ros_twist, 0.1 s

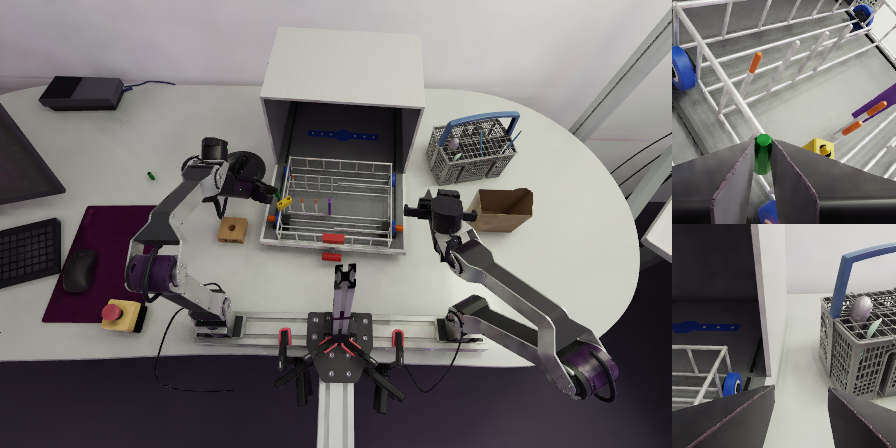R 301 -230 193, 92 -7 -38, -7 -100 0, 29. L 334 184 148, 37 -58 -73, -61 -74 27, 11. Camera -188 14 920, 48 0 -88, 2 -100 1

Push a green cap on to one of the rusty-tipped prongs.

right_twist: {linear: {x: 0.000, y: 0.000, z: 0.000}, angular: {x: 0.00, y: 0.00, z: 0.00}}
right_gripper: {position: 0.030}
left_twist: {linear: {x: 0.074, y: -0.047, z: 0.037}, angular: {x: 0.09, y: -0.50, z: -0.50}}
left_gripper: {position: 0.000}
